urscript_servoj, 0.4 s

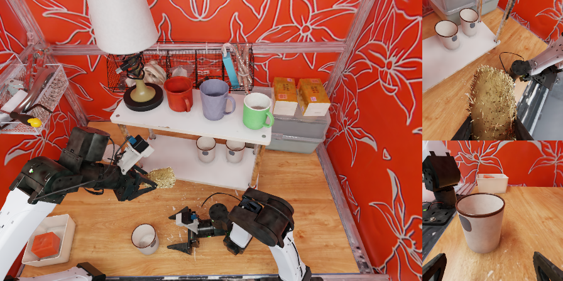R joints 52 118 28 80 -40 -6, 162 80 68, -5 99 -13, 100 5 0, 93. L joints -30 67 89 -70 26 10, 204 109 329, 29 -67 -68, -79 -57 22, 39. Camera -126 -55 882, 64 0 -76, -1 -100 -1
servoj([0.9057, 2.0545, 0.4873, 1.4039, -0.7034, -0.1067]) # right
rq_move(4) # right
servoj([-0.5213, 1.1771, 1.5488, -1.2288, 0.4481, 0.1696]) # left
rq_move(149) # left

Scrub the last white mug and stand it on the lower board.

servoj([0.9165, 2.0793, 0.4979, 1.3974, -0.7513, -0.1200]) # right
rq_move(3) # right
rq_move(175) # left
